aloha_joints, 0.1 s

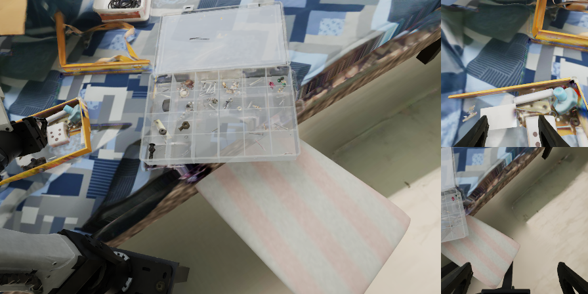R joints -12 77 98 -83 -6 -10, 278 -273 325, 47 0 -88, -1 -100 -1, 93. L joints 62 93 31 17 28 25, 241 510 57, 71 33 -62, 42 -91 0, 57. Camera 54 -6 559, 37 17 -91, 20 -97 -10
[1.077, 1.623, 0.543, 0.301, 0.485, 0.437, 0.61, -0.206, 1.347, 1.715, -1.456, -0.099, -0.177, 1.00]

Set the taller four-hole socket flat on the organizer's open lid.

[1.106, 1.658, 0.503, 0.465, 0.525, 0.391, 0.62, -0.206, 1.347, 1.715, -1.456, -0.099, -0.177, 1.00]
